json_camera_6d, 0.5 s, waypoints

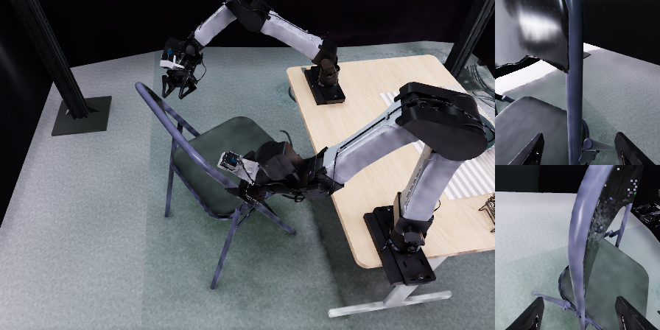R -32 30 849, -72 -3 70, 33 -89 30, 70. L -262 -246 1200, -32 87 -38, -89 -13 44, 70. Camera 761, 0 -64 -77
{"right": {"position": [-0.032, 0.030, 0.849], "rotation": [-0.613, -0.448, -0.651, 0.334, -0.894, 0.301], "gripper": 0.070}, "left": {"position": [-0.262, -0.246, 1.200], "rotation": [-0.331, -0.478, -0.814, -0.889, -0.132, 0.439], "gripper": 0.070}}

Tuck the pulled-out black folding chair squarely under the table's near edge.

{"right": {"position": [-0.088, 0.023, 0.877], "rotation": [-0.585, -0.440, -0.681, 0.343, -0.895, 0.284], "gripper": 0.070}, "left": {"position": [-0.279, -0.182, 1.167], "rotation": [-0.314, -0.503, -0.805, -0.903, -0.102, 0.417], "gripper": 0.070}}
